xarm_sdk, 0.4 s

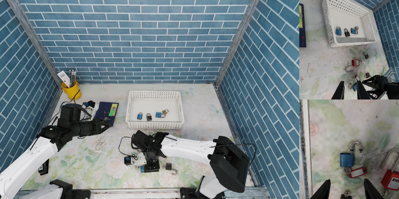R 135 -54 67, -1 19 -98, 99 12 1, 58. L 267 133 207, 46 -66 -60, -22 -74 64, 21. Camera -130 -51 868, 64 -2 -77, -1 -100 1
right.set_servo_cartesian([134.5, -54.2, 66.5, 179.4, -10.8, 96.8])
right.set_gripper_position(534)
left.set_servo_cartesian([267.1, 132.6, 206.9, 132.9, -29.0, 11.1])
left.set_gripper_position(192)

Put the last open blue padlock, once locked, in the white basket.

right.set_servo_cartesian([135.7, -41.9, 60.9, 180.3, -12.8, 95.3])
right.set_gripper_position(539)
left.set_servo_cartesian([268.4, 132.7, 208.2, 132.7, -29.4, 11.2])
left.set_gripper_position(190)
